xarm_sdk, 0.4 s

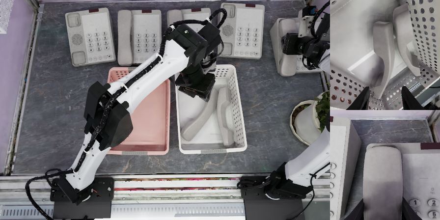R 504 -415 70, 70 2 -71, 1 -100 -3, 46. L 277 -76 112, -25 -30 -92, -45 -80 39, 46. Camera 16 28 796, 30 1 -95, -1 -100 -1
right.set_servo_cartesian([504.2, -415.0, 70.0, -177.9, -44.5, -1.0])
right.set_gripper_position(417)
left.set_servo_cartesian([276.7, -75.7, 112.1, 157.3, 3.6, -31.0])
left.set_gripper_position(424)

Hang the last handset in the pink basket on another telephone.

right.set_servo_cartesian([509.7, -416.2, 70.1, -178.4, -45.2, -0.7])
right.set_gripper_position(5)
left.set_servo_cartesian([276.6, -75.7, 112.1, 157.3, 3.6, -31.0])
left.set_gripper_position(416)
